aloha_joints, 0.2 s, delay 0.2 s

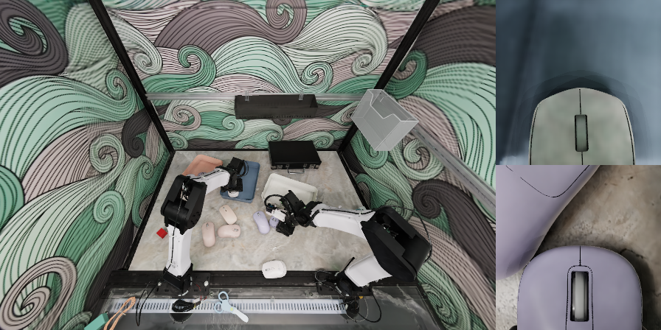R joints 39 94 42 -22 -8 -22, 229 -98 20, 15 29 -94, 87 -50 -1, 65. L joints -24 120 82 -34 -9 -25, 424 143 34, 35 2 -94, 4 -100 0, 68. Camera -60 56 796, 65 0 -76, 0 -100 0
[-0.418, 2.092, 1.427, -0.601, -0.158, -0.445, 0.69, 0.680, 1.635, 0.741, -0.385, -0.140, -0.380, 0.66]

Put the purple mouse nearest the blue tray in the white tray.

[-0.418, 2.103, 1.422, -0.601, -0.157, -0.454, 0.69, 0.680, 1.635, 0.741, -0.382, -0.140, -0.380, 0.48]
